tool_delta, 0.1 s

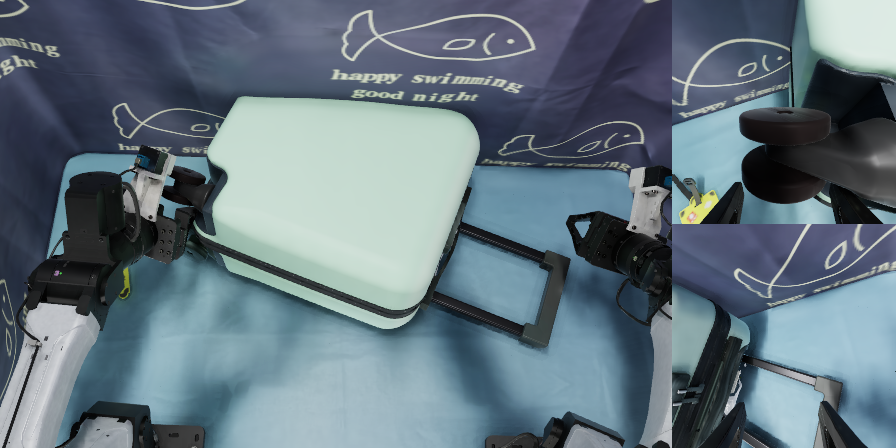R 361 878 375, -27 68 68, 89 45 -9, 53. L -233 861 399, 27 67 70, 93 0 -37, 60. Camera 1061, 0 92 40, 100 0 0

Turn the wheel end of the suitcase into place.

R500500500500500500499 L501502505499503500499
